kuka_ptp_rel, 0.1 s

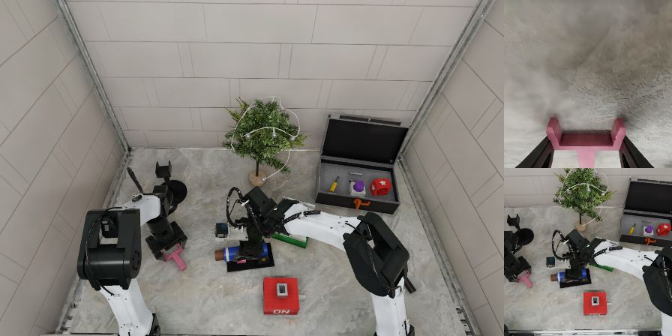R joints 47 117 83 -30 -29 -44, 264 96 83, -9 60 -80, -99 -14 0, 69. L joints 3 106 60 -50 5 -38, 280 300 15, -10 -8 -99, 64 -77 0, 62. Camera -129 54 922, 65 -1 -76, 0 -100 1

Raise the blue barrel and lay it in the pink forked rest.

R: PTP_REL {A1 0.66, A2 1.16, A3 -0.02, A4 1.57, A5 0.51, A6 0.76}
R: GRIP(70.1)
L: GRIP(45.6)
